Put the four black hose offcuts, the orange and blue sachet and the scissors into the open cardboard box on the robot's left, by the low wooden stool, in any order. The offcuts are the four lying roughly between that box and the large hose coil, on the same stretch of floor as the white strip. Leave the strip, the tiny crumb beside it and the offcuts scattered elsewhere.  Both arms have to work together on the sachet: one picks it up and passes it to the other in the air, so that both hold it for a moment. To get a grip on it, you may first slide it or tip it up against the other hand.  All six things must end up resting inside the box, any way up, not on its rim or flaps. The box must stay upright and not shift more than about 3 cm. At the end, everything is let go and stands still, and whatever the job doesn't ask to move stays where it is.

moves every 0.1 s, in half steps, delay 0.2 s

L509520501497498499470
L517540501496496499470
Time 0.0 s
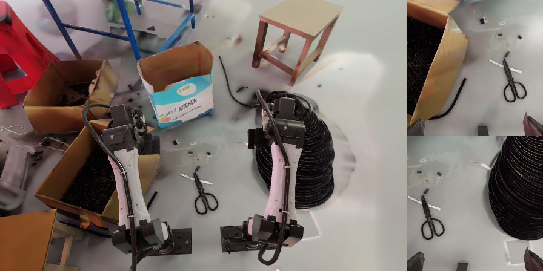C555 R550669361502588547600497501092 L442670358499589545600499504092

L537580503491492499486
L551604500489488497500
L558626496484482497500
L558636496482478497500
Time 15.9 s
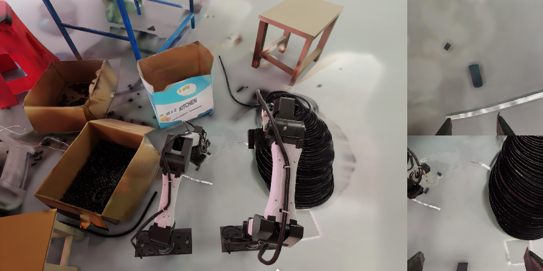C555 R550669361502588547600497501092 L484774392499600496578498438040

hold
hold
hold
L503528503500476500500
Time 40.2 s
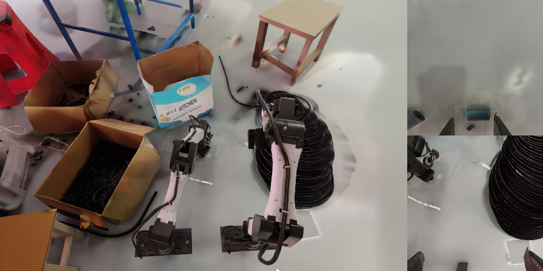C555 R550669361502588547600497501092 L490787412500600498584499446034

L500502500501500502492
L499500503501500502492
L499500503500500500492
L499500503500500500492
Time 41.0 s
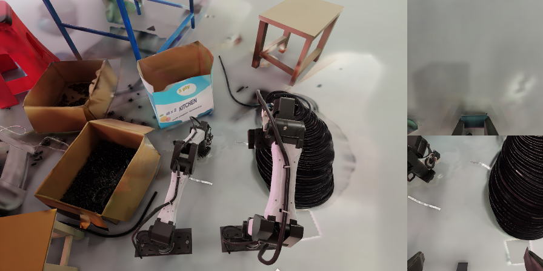C555 R550669361502588547600497501092 L490789412500600498585499447017

hold
L496472501
L495442504
L460402507509486501500
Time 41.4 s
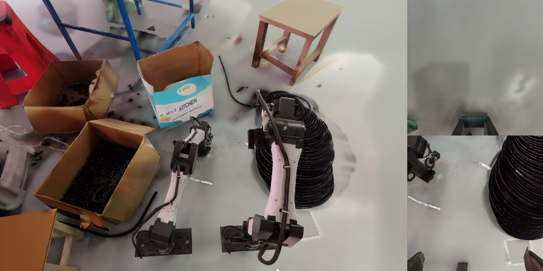C555 R550669361502588547600497501092 L490789411500600497585498447017

L428362517519474500500
L396328522527462499500
L370318528532454500500
L360332517528452503500
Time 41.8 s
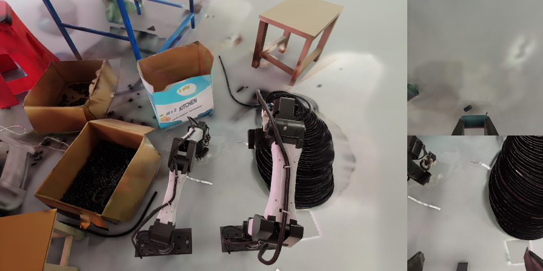C555 R550669361502588547600497501092 L483778408499600497589499454018

L364352503523452505500
L370362494522454503500
L371360492522454503500
L362362491522454503500
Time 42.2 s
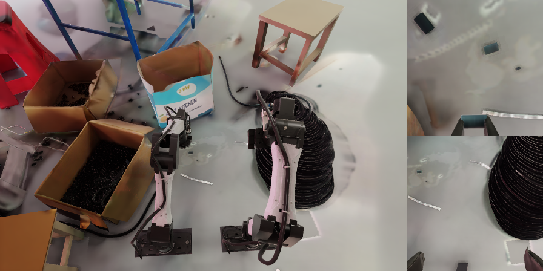C555 R550669361502588547600497501092 L461755411497600508597505478018

L357366488523454505500
L347386483523452505500
L340402481523450505500
L333428479522450503500
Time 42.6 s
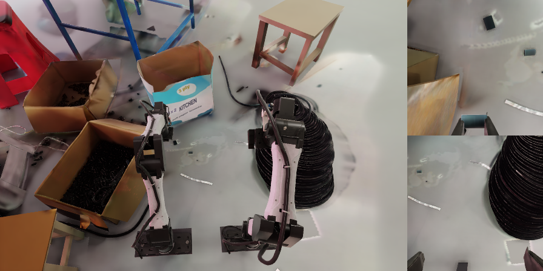C555 R550669361502588547600497501092 L438738411492598518600508503018

L330444482525450505500
L330470489527450506500
L337494491527452506500
L352538486516468503500
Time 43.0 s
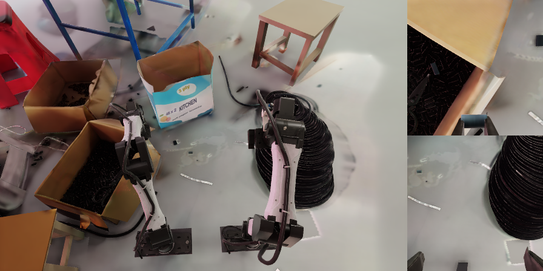C555 R550669361502588547600497501092 L409733409484596524595508531018

L369586478504484501500
L390634479495496497500
L405644485497502497500
L414632495499506498500
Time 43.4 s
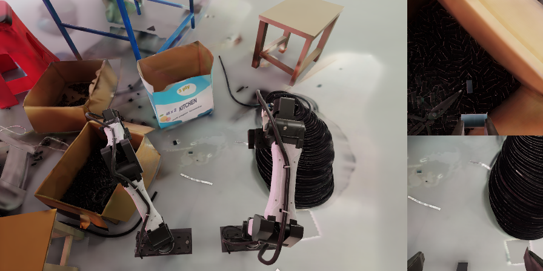C555 R550669361502588547600497501092 L385744407477593528588508548018

L418618502504508499500
L428594505504508501500
L442580504504508501500
L462554506506508500500
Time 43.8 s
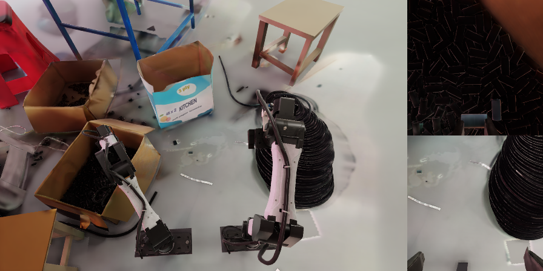C555 R550669361502588547600497501092 L371768404478594525587508548018

L476536510506508500500
L484526509506506500500
L487524511506506500500
L490514508504504501500
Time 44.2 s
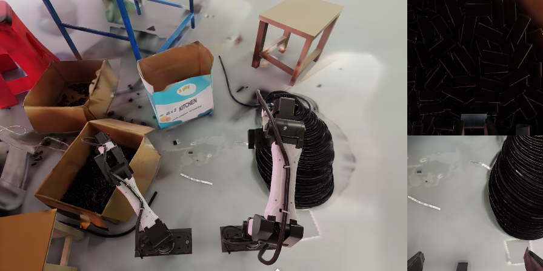C555 R550669361502588547600497501092 L368778404478594526588508547018

L491504505
L489494506506504500500
L488490508506504500500
L489492506506504500521
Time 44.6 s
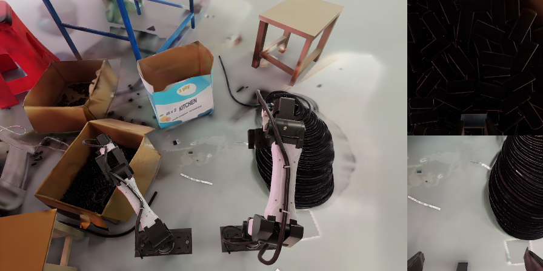C555 R550669361502588547600497501092 L368781404479594526588507546018

L489492504504502501521
L491494503504502501511
L494494502
L497496503
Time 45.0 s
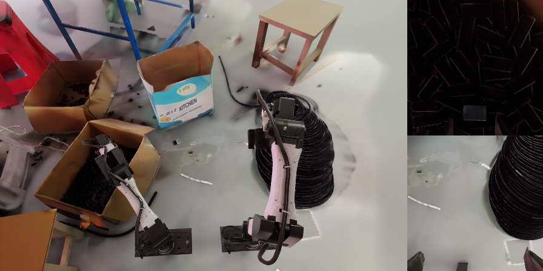C555 R550669361502588547600497501092 L367781405479594527589507546038

hold
hold
hold
hold
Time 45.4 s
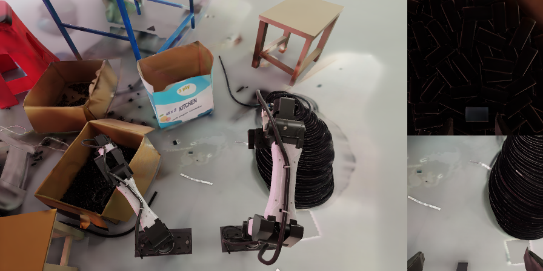C555 R550669361502588547600497501092 L367780405479593529589506545038

hold
L511474501
L521450501
L544402505
L557352513
L564310527505492503500
L570298534507486502500
L580314526503472497500
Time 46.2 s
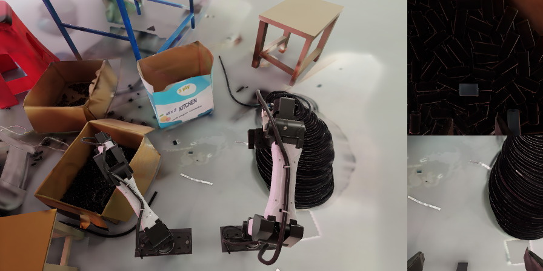C555 R550669361502588547600497501092 L374767404482595526590505544038

L583332521503460495500
L594346528504450494500
L607348532506444494500
L628374536507440496500
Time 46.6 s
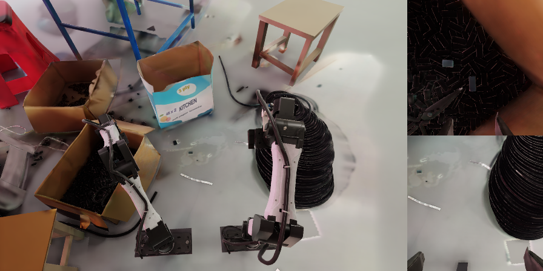C555 R550669361502588547600497501092 L389744406486597519584501555038

L640398536509436495500
L649438531506434494500
L652466528506432492500
L647502525505432490500
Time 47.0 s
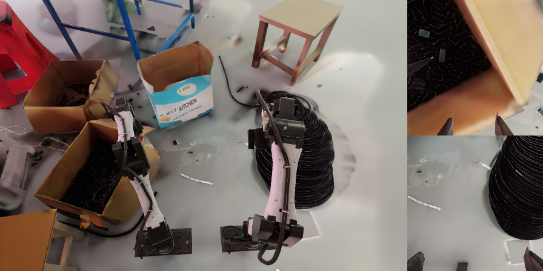C555 R550669361502588547600497501092 L413731412489599513568498573038

L643536520501432489500
L637574512496434487500
L632602509491436486500
L626620505491440484500
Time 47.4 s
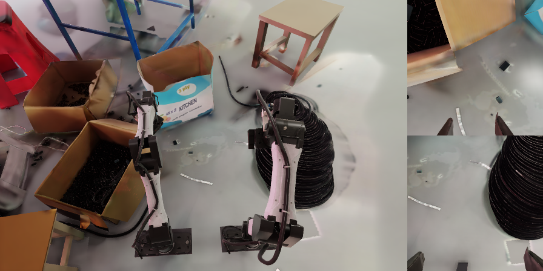C555 R550669361502588547600497501092 L437732417491599513546493589038

L622628506491442484500
L613632503491446486500
L608636500491448486500
L594616503494454487500
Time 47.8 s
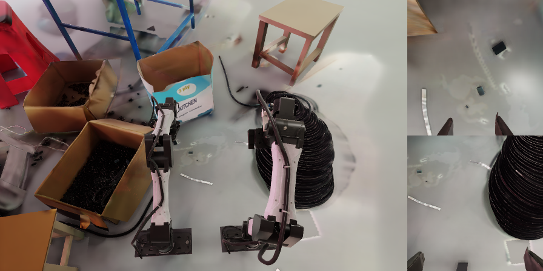C555 R550669361502588547600497501092 L454749419495600508525493597038

L581596503494458489500
L558564504497468492500
L541544503498474494500
L523522499499482498500
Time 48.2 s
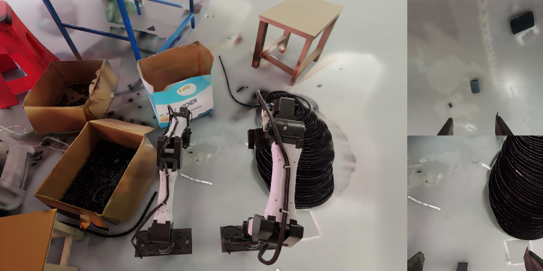C555 R550669361502588547600497501092 L469769420501600504503496600038

L516512497498490501500
L513510494496494501500
L512510492
L511512490
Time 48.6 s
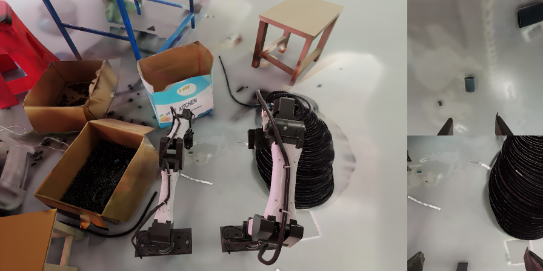C555 R550669361502588547600497501092 L471771421502600506497494600038

L512516485494498502500
L511514488
L506508492
L500506494
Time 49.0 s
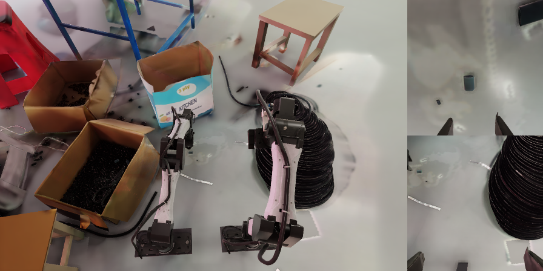C555 R550669361502588547600497501092 L472771421502600505496495600038

L496504495
L494504496
L494504496
L495504497
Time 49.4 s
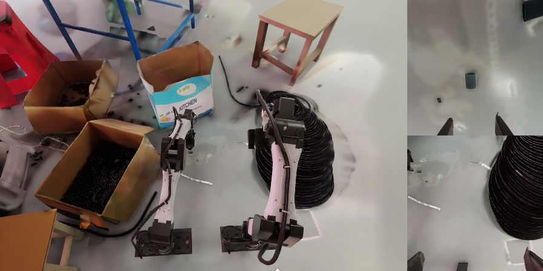C555 R550669361502588547600497501092 L473772420502600504496496600038

L495504497
L495504497
L497502499
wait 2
L499530498501492502500
L504560499501482502500
L503578495499484503500
L501580491496488501500
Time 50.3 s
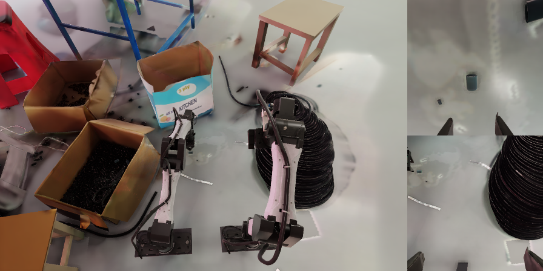C555 R550669361502588547600497501092 L472774421502600505494495600038

L504558494
L506534504
L506516511
L506510513
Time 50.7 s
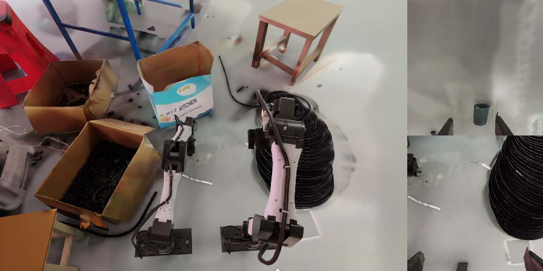C555 R550669361502588547600497501092 L472787418500600501488499599038

L507508515
L507506515
L508500516506500500495
L507500515506500500495
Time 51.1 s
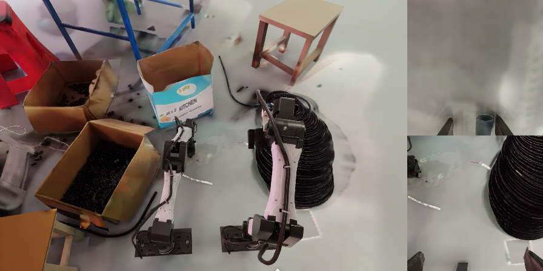C555 R550669361502588547600497501092 L472789417500600501488499599038

L506500513506500500492
L508502512504500501492
L508502510504500501492
L507502508504500499492
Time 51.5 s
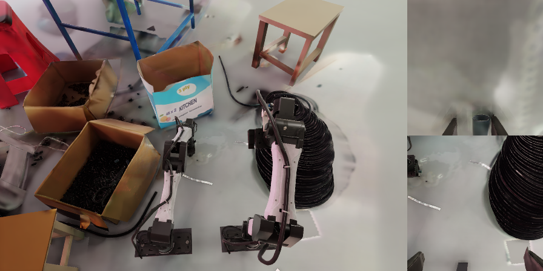C555 R550669361502588547600497501092 L472789418500600502488498599027

L504502507502500499492
L503502503502500499492
L503502503502500499492
L502502499500500500493
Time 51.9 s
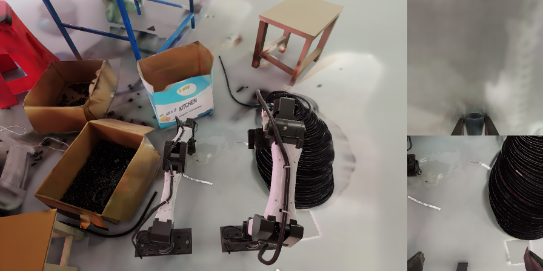C555 R550669361502588547600497501092 L472789419500600504488496599016

L501502497500500500495
L501502497500500500495
L501502497498500501495
L501502497498500501495
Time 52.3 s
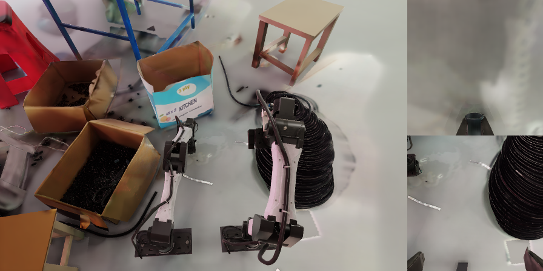C555 R550669361502588547600497501092 L472789420500600504488496599011

L501502497500500500506
L497474499
L492446494
L463402489503500503500
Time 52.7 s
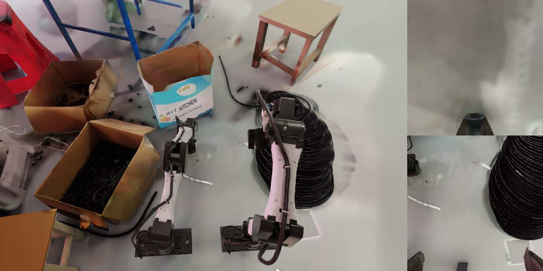C555 R550669361502588547600497501092 L472789420500600504488496599011

L434360490508498506500
L410318507518498509500
L387292527528496510500
L375294522529496511500
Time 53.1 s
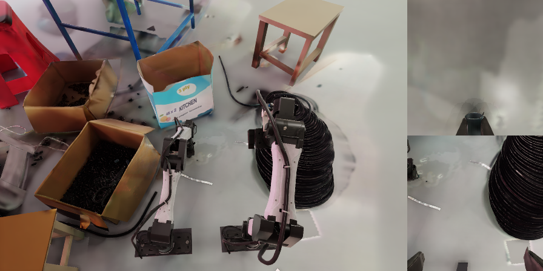C555 R550669361502588547600497501092 L468781412498600499487501599011

L376308507525498513500
L378324494519500513500
L375330486517500513500
L363342482518500515500
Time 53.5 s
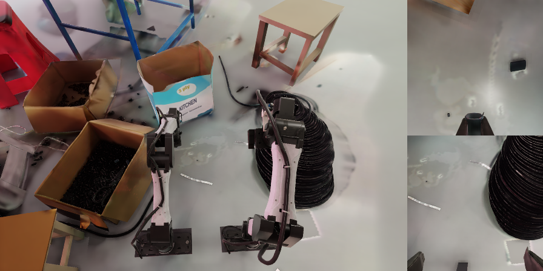C555 R550669361502588547600497501092 L450755414493599510483489598011

L353352477520500517500
L338378469518500517500
L332400463516502518500
L327436462516502518500
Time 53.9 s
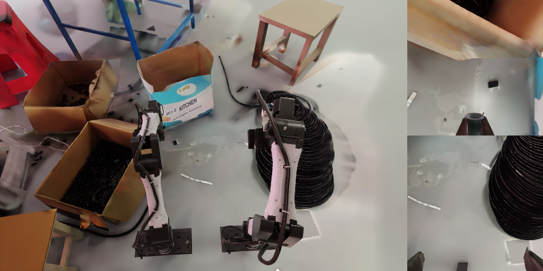C555 R550669361502588547600497501092 L431740412488598516480482596011

L329458461516504518500
L339490458513506515500
L350510459510506511500
L366538464506508506500
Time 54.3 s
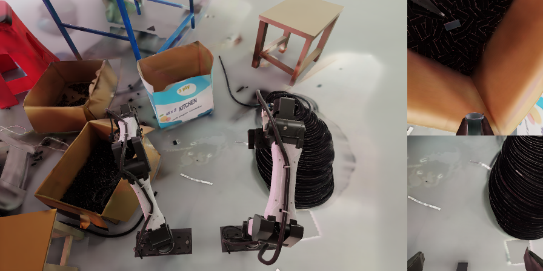C555 R550669361502588547600497501092 L400738406479595523477472593011

L382572467501510502500
L396612467495512497500
L403626469494512496500
L402608478501512497500
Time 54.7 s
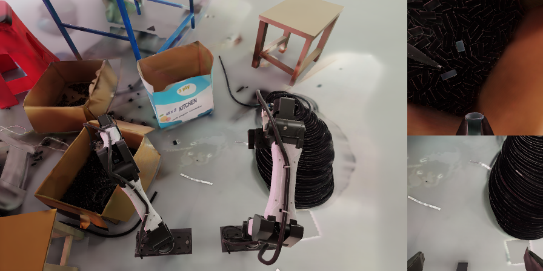C555 R550669361502588547600497501092 L380746402475593527477468592011

L396586490507510502500
L406558497508510504500
L423544502508510504500
L446526507508510504500
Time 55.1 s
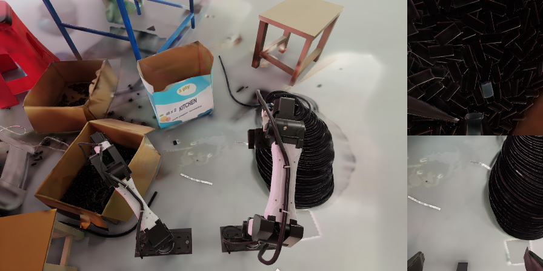C555 R550669361502588547600497501092 L364773396478595523477472593011

L462514513508508504500
L473504513508506504500
L475502513509504503500
L474492511509504503500
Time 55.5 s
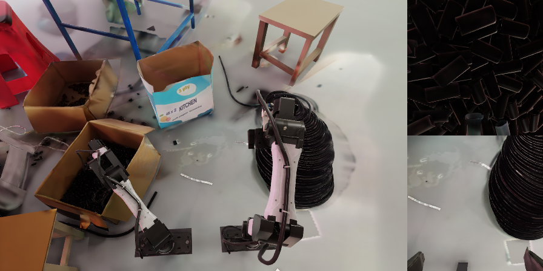C555 R550669361502588547600497501092 L361782395479595523479473594011

L476484510508504504500
L477484508508504504500
L477484508507504502500
L479484507505504503520
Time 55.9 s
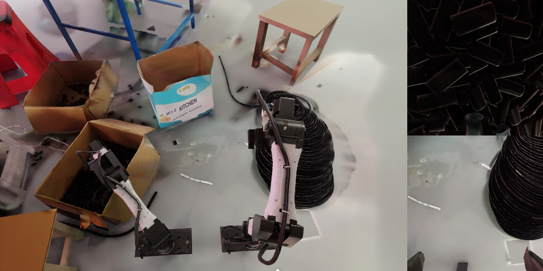C555 R550669361502588547600497501092 L360783396478594524480471594011

L480484504504504501520
L483488499503502501512
L490492495
L496492499
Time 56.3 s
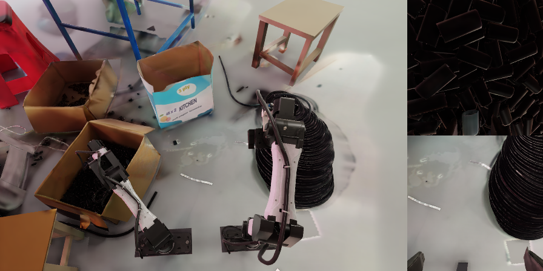C555 R550669361502588547600497501092 L358782397478594527481469593031

L501492504
L502492506
L500492506
L500492506
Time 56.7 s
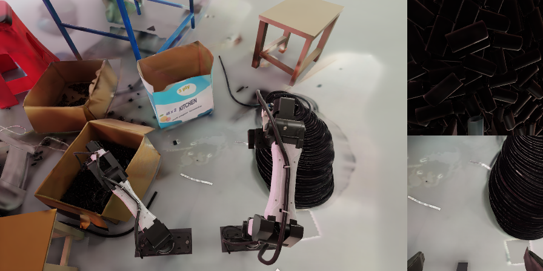C555 R550669361502588547600497501092 L357782396478594526481469593031

L500494506
L501496504
L501496504
L501496504
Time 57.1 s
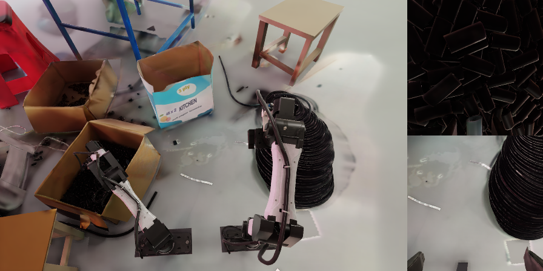C555 R550669361502588547600497501092 L357782396478594527481469593031

L501496502
L498496501
L498496501
L499496503
L501496502
L498496501
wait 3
R525514492498514501500 L515474508
R548528486498528501500 L530452515
R589556471496550501500 L559406527
R618570455497568503500 L583364542
R632578435495580504500 L592336554504504505512
R631580425495584504500 L591332552503508509512
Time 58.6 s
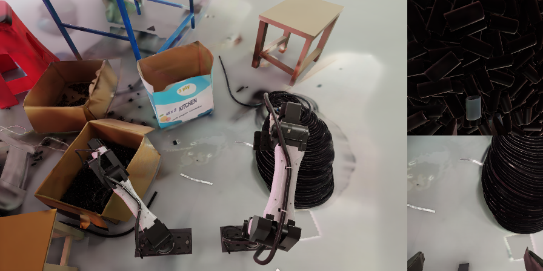C555 R562677358510589544598499480092 L365774398481595525482471594031

R624582411495586504500 L591346540497518511506
R617584402495588504500 L593360533494528515500
R607584389495588504500 L599372539493540517500
R600584381496590506500 L602368553496548520500
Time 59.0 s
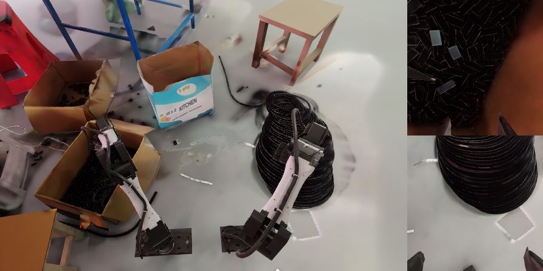C555 R584691345526591533578500438092 L383749407482595527493472596043

R586584371496590506500 L613376568497556524500
R576582366497588505500 L623388573500560525500
R561584358497588505500 L634424574498564526500
R549584353497588505500 L640458572495566525500
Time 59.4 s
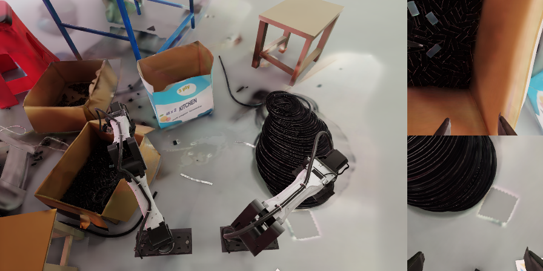C555 R599706325535592516540500408092 L404733417485595527522476595043

R532588348496588508500 L634512568492568526500
R521590348497588509500 L628572561485570526500
R504596345497590511500 L607638545477568525500
R491596345499590511500 L589664540478566524500
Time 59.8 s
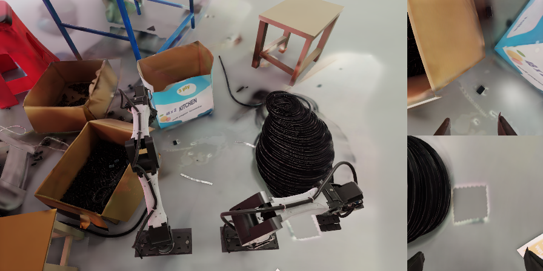C555 R607719302537593498493501400092 L430725430486593535557478579043

R473596347499590511500 L563674530482562523500
R461596351501588510500 L545674523487560523500
R442596357502588512500 L530660509486552521500
R431596361502588512500 L522660491481546519500
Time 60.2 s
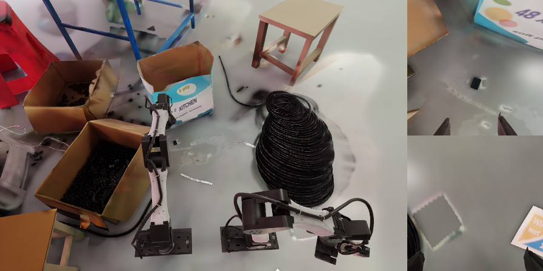C555 R606734277528594483447501416092 L445749439490593535581488557043

R415594370504588511500 L513636481482534514500
R404594376504590511500 L507604483485526513500
R392594388506590511500 L503562489490516509500
R384594397506588511500 L501538491494510506500
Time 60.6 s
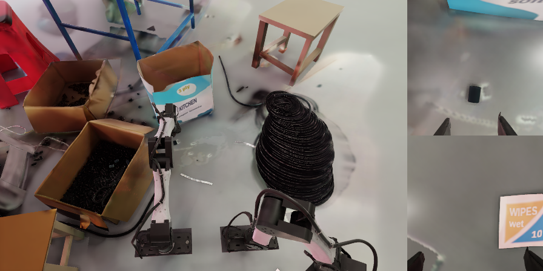C555 R596749254514596475413500451092 L448768439490595531591496541043

R384586416507580508500 L501528496496506506500
R390576433507572508500 L501526496497504505500
R415556459504554507500 L501526496497504505500
R436542473504540507500 L502528493495502504500
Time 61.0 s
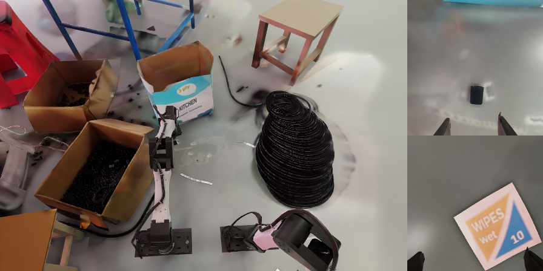C555 R580763238501597475400499494092 L448769439490595531592497538043

R462524487502524506500 L501528489495502504500
R477512493499514504500 L499522492
R489504493497508503500 L499508496
R490504495497506503500 L498504494
